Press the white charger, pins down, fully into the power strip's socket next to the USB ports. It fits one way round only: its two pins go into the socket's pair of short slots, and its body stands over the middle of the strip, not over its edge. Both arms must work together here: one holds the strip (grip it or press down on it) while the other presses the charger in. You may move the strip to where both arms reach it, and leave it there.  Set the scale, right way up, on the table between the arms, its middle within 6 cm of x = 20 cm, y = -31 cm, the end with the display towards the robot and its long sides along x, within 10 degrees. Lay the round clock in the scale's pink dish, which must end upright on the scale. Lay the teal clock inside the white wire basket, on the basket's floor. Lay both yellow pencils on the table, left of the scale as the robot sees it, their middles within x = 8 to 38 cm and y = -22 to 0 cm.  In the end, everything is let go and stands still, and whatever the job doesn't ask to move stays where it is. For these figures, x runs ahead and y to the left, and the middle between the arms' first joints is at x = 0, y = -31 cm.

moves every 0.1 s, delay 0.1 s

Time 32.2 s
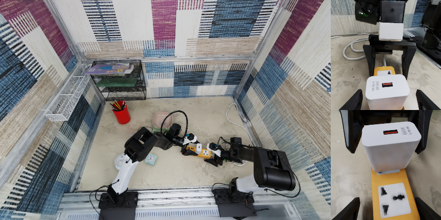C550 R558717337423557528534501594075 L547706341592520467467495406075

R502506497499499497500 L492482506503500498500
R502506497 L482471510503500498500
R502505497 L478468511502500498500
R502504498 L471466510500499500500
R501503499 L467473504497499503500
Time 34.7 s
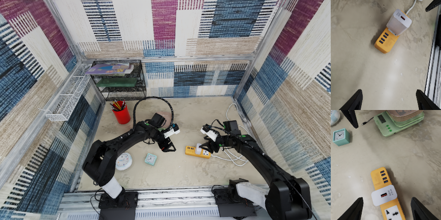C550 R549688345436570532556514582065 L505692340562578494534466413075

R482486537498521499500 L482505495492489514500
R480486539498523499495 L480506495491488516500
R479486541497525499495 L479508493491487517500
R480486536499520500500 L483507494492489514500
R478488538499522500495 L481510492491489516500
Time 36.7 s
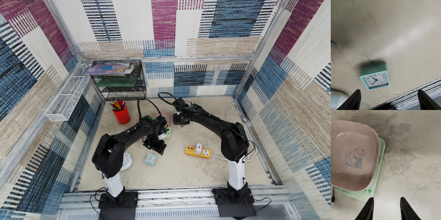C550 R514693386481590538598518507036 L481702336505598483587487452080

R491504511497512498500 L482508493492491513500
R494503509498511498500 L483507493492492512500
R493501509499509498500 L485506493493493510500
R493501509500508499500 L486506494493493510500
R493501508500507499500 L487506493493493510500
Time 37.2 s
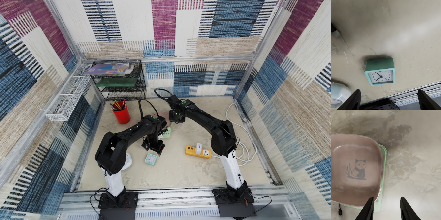C550 R510695390487593535599516495036 L477703335497598478591493458080

R493502508500507499500 L487506493493494510500
R492501509500507499500 L487506493494494509500
R494501507501506499500 L488505494494495508500
R496501504501504499500 L489504494495496507500
R498500502502503499500 L490504494495496506500
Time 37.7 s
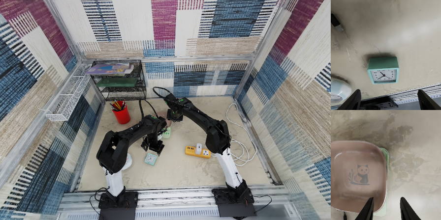C550 R508695392489594533598515489036 L476704335494597477592497462080

R498498504503502499500 L491504494495497506500
R496498505503502500500 L491504494495497506500
R496498505503502500500 L491504494495497506500
R496498505503502500500 L493503495495497505500
R498500504 L495501496497498503500
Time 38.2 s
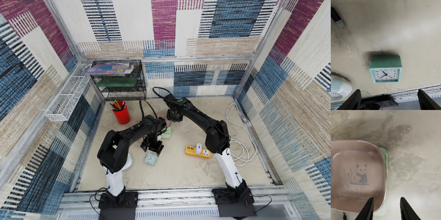C550 R508695392491594533598514487036 L474705334491596474593499463080

R499500503 L498500498
R499500503
R499499502
hold
hold
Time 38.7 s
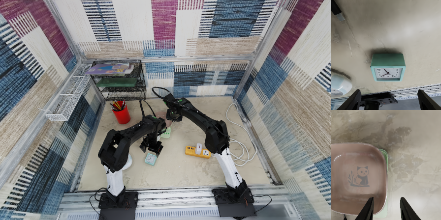C550 R508695393492593535598514486036 L473705333489595472594500465080

hold
R500510505500500500495 L500513500
R501519510500501500495 L500526500
R500527512 L500538499
R501532513 L500546500500499500500
R501526509 L501538502
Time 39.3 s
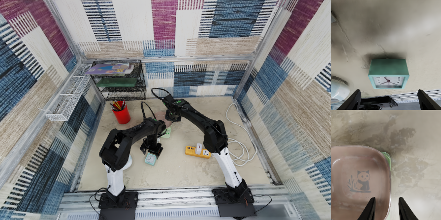C550 R506700395491593536598515486032 L473711332488595470594501465080

R504520506499501500500 L503528505503499498500
R505512503 L503516505503499498500
R505507501 L503510504
R505505500 L501508501
R505506499 L500507500
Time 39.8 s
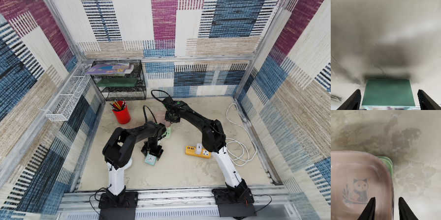C550 R505704398491593537598516486032 L473719333489595472594500466080

R505506498 L499506499
R506506498 L499506499
R505505498498500499494 L499505498500500500494
R503502498499500500494 L499504499500500500494
R501500499500500500488 L500502500500500500488
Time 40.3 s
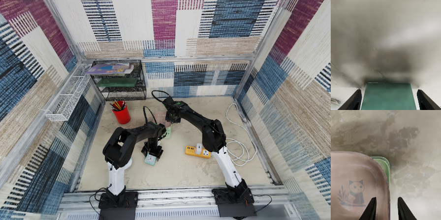C550 R506706398492593536598515485028 L473720333489595472594500466076

R500499498500500500488 L500501500500500500488
R498496500501499501488 L500500500500500500488
R498495500501499501490 L500499500500500500488
R499496500501500501492 L500499500500500500488
R501496499500500500495 L500499500500500500488
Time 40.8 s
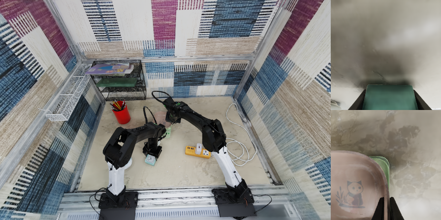C550 R506707397491593535598515485008 L473720333489595472594500466059

R501496499500500499495 L500499500500500500494
R502496499500500499495 L500499500500500500494
R501497499500500499495 L500499500500500500494
R502497500500500500504 L499485500500500500504
R501497500 L498469500
R501497500 L498464500501499500500
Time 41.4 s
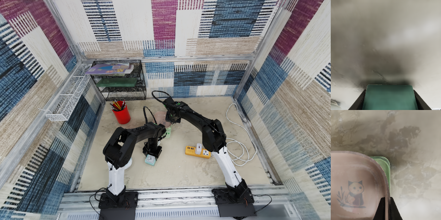C550 R506707398491593536598515485006 L473720333489595471594500466058

R501497499 L492456502506496501500
R501497500 L485452502510494502500
R501497499 L479451502511492504500
R502498488500499499500 L474452503514490505500
R503498477500497499500 L471455503515489506500
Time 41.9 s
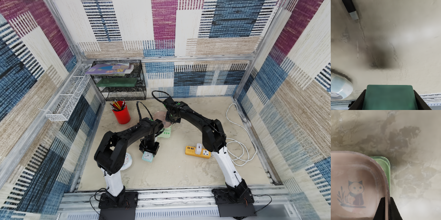C550 R506707397491593536598516485006 L469706334489597478596504472058

R505499474 L474462503514490505500
R504501470500497499500 L472463503514489506500
R502506469500496499500 L470464503515488507500
R502509472500496499500 L472467503514490506500
R502509470499495499500 L471464503515489506500
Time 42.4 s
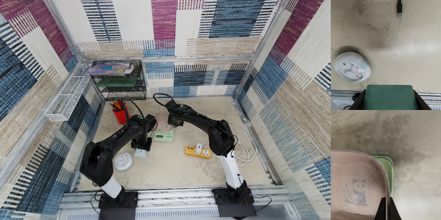C550 R510704387490593536598516487004 L459692336485599495598514489058

R503511468499495499500 L470462504516489507500
R503511469499495498504 L473465505515490506500
R503511466498495498500 L472461507517489506500
R503512465498495498500 L471459508519488506500
R504513468498495497500 L473462507517490506500
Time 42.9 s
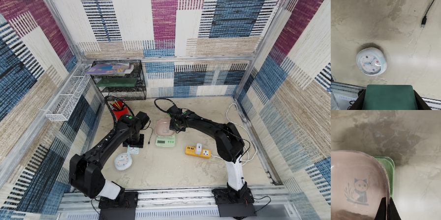C550 R512703378487592537598518489004 L450682337480598507598520504058

R505514466498495497500 L472460507518489506500
R506514464498495497500 L470458507519489506500
R507515466497495496500 L473462507518490506500
R508514464497495496500 L471459507519489506500
R508515463497495496500 L470457507519489507500
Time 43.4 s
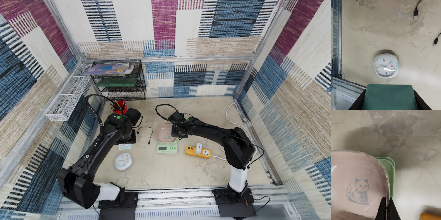C550 R513702367485591538598519493003 L440671338472594520595524521058

R509516465497495495500 L472461507518489506500
R510515463497495495500 L471458507519489507500
R510516463497495495500 L469457506520488507500
R511516465497496495500 L472459507519489507500
R511516464496496495500 L470457506520489507500
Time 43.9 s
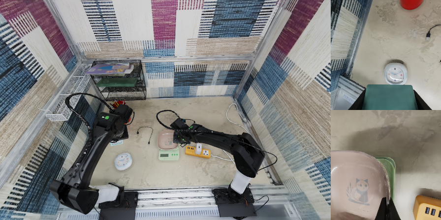C550 R515702356483591538598520497003 L430659340462587531589525538058

R512516463497496495500 L469455506520489507500
R512516466497496495500 L472458506519490507500
R513516464496496494500 L471455507521489507500
R513515463496496494500 L470453507522489508500
R513516466496496494500 L472455508521489507500
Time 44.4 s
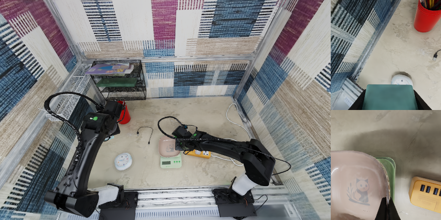C550 R517702346481591537598520500003 L420648341452579538581523554058

R511516474496497494500 L472452508523489507500
R510516484496498494500 L471450509524489508500
R509516489497499494500 L473454508522490507500
R509516490497499494500 L472450508523489508500
R509516490497499494500 L470447508524489509500
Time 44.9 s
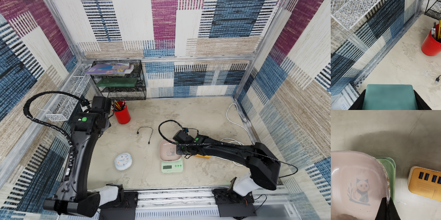C550 R518702341481591537598520502003 L410637343442569544571516569058

R509516490497499494500 L473450507522490509500
R509516490497498494500 L472449508521489510500
R508515491496498494500 L471447509521489511500
R507513492496498494500 L472450510520489510500
R506511492496498495500 L470450513518488512500
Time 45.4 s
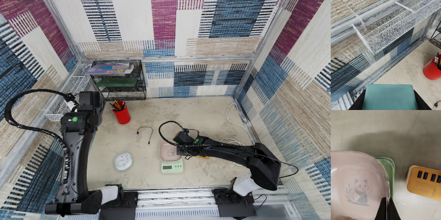C550 R519703340481591538598520501003 L399625345431556546559508580058

R506511493496498495500 L470449515517488514500
R506510493496498495500 L471450515516488514500
R505509493496498496500 L469449515515487515500
R505509493496498496500 L468447514515486516500
R505508493496498496500 L469448513514486516500
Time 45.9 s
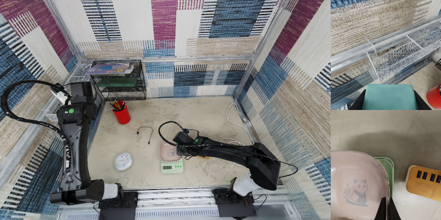C550 R519704340482591538598519501004 L389614351419542540546505588058

R505508493496498496500 L468460513511487512500
R505508493496498496500 L468469512510488509500
R505508493496498496500 L469476510508489506500
R505508493496498496500 L478480508508492505500
R505508493496498496500 L483481506507494504500
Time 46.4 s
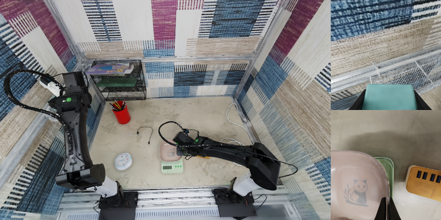C550 R519704340482591538598519501004 L376608357410534529532504595058

R505508493496498496500 L487483503507495503500
R505508493496498496500 L487483502507495503500
R505508493496498496500 L489486501506496502500
R505508493496498496500 L491489501506497502500
R505508493496498496500 L492489501506497502500
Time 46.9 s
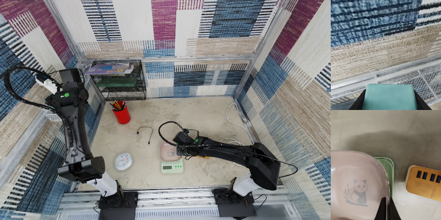C550 R519704340482591538598519501004 L371608360409533524527504596058

R505508493496498496500 L492488502506497502500
R505508493496498496500 L492489504506498502500
R505508493496498497500 L494488503506498502500
R505508493496498497500 L497487500506499502500
R505508493496498496500 L499485500506499502500
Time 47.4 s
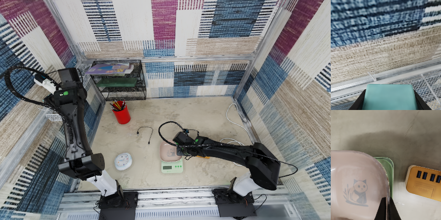C550 R519704340482591538598519501004 L368609361409534522525505597058

R504508493496498497500 L499485499506500502500
R504508493496498497500 L499486499506500502500
R504507494496498497500 L499488499506500502500
R504507494496498497500 L500488500505500502500
R504507493496498497500 L501488500505500502500
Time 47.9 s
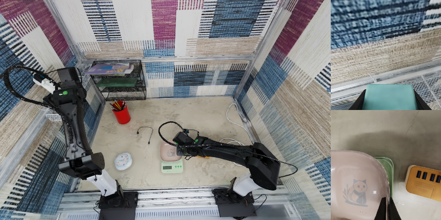C550 R519704340483591538598518501004 L368609361408534522524504597058

R504507493496498497500 L501489500504500502500
R504507493496498497500 L501494500503500501500
R504507494496498497500 L500498500
R504507493496498497500
R504507493496498497500
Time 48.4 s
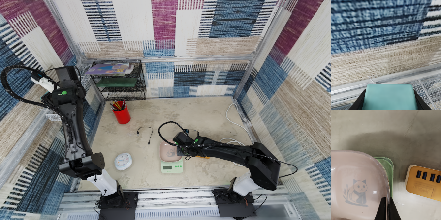C550 R519704340483591538598518501004 L368606361408531523524500597058

R504507493496498497500
R504507494496498497500
R504507494496498497500 L497510503499500496500
R504507494496498497500 L494519508498500493500
R504507493496498497500 L494529508496499489500
R504507493496498497500 L495538507494499487500
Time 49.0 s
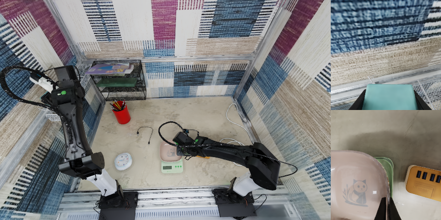C550 R519704340483591538598518501004 L367606361408533523524497597058

R504507494496498497500 L498544505493500486500
R504507494496498497500 L500543502493499486500
R504507494496498497500 L500537501494499489500
R504507493496498497500 L500532501495499492500
R504507493496498497500 L500526502495500494500
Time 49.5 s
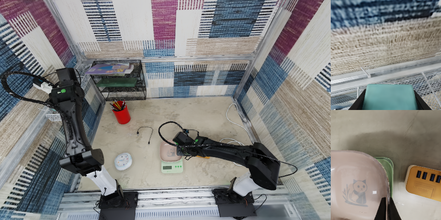C550 R519704340483591538598518501004 L366616363413544521522497597058

R504507494496498497500 L500518500496500496500
R504507494496498497500 L500507499
R504507494496498497500 L499506498
R504507493496498497536 L499506498498500498520
R504506494496498497536 L499506498498500498520
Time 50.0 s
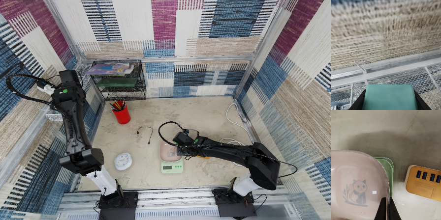C550 R520705339485592536599516502011 L366620363414547521523499597061

R497498500499500502522 L500506498498500498513
R486484512505503509500 L501506498
R487484512505503509500 L501505499
R487484511504503509500 L501504499
R488479509504503509500 L510491498500502503500
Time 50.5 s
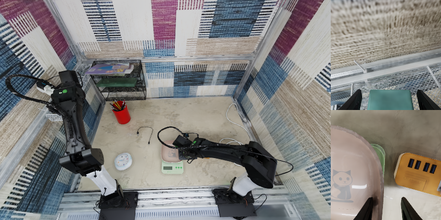C550 R523710335491595530600508505039 L366621363415549520523499597077

R489474507505502508500 L520479497501503506500
R492475505505502506500 L522475497501504507500
R496478501503502504500 L530473492502506506500
R499480499502502502500 L534474486501508505500
R500480498502502502500 L537476483500510504500
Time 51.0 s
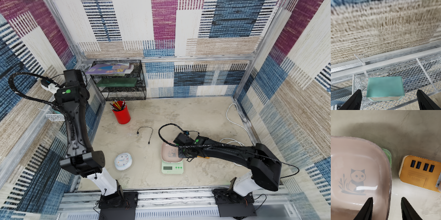C550 R522704336486594532599513504039 L373617363415546526528499596077

R500471495503501502500 L540487483498512501500
R501464492503501502500 L540499484496513498500
R501462491503501502500 L538509488494514496500
R491465492501502505500 L534519502494513495495
R482470491500503508500 L530526514495511495495
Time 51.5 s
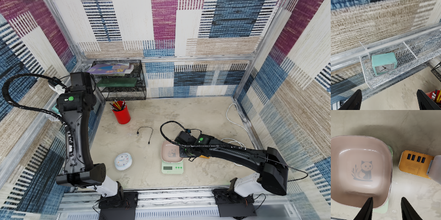C550 R522693332484593532599516504039 L389613357421548539543499590076

R475473491499503511500 L528530523496509495500
R467478491498503514506 L522531531498506496493
R461482493498503516506 L515528536502504497494
R455484495498503518500 L511529542503502498500
R463489499499503514500 L508521535503501499500
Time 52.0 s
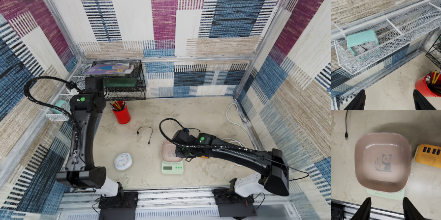C550 R513684328473591530596528502044 L397625363428555542551502586067

R459492500498503515500 L509520537504501499494
R455493500498503517500 L509520537504501499494
R448492498498503519500 L510526541503502499495
R456492499499502516500 L509521534
R454491500500503518505 L510522535502502499494
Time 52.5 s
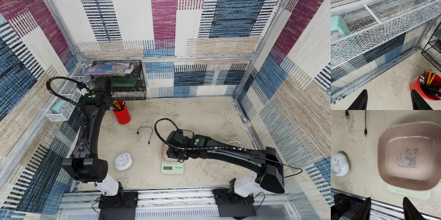C550 R501683326460588527591542499044 L399635374429556542552502585060

R451491501500503519505 L510522536503501499494
R445492499499503521500 L511527541503501499495
R456494500499502517500 L510523534
R455494500499503518500 L510523534502501499493
R453494500499503519500 L511523534503502499494
